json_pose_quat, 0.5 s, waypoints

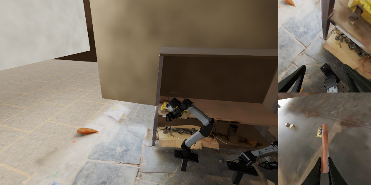R 229 -495 31, 37 66 -65, 64 -69 -34, 18. L 90 393 496, 32 39 -86, 76 -65 -2, 92. Camera -971 384 1232, 87 25 -42, 28 -96 0
{"right": {"position": [0.229, -0.495, 0.031], "rotation": [0.287, -0.868, -0.268, -0.304], "gripper": 0.018}, "left": {"position": [0.090, 0.393, 0.496], "rotation": [0.117, -0.877, -0.402, -0.234], "gripper": 0.092}}

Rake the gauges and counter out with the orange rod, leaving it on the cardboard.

{"right": {"position": [0.188, -0.459, 0.045], "rotation": [0.349, -0.867, -0.251, -0.251], "gripper": 0.000}}
